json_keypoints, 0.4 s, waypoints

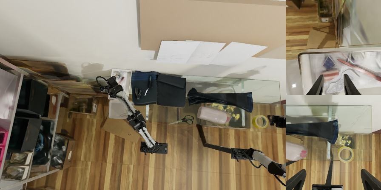R 268 -392 317, 47 2 -88, 2 -100 -1, 94. L 404 694 67, 9 30 -95, 100 -6 8, 34. Camera 124 442 1499, 19 2 -98, 7 -100 0
{"right": {"points": [212.1, -394.6, 422.7, 267.3, -335.4, 317.4, 269.4, -449.3, 316.0]}, "left": {"points": [392.9, 658.1, 180.7, 430.8, 692.7, 69.0, 377.0, 696.2, 64.8]}}

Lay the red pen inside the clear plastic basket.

{"right": {"points": [212.0, -394.6, 422.8, 267.2, -335.3, 317.5, 269.3, -449.2, 316.2]}, "left": {"points": [391.9, 654.1, 204.8, 448.1, 680.7, 98.7, 401.2, 706.8, 94.0]}}
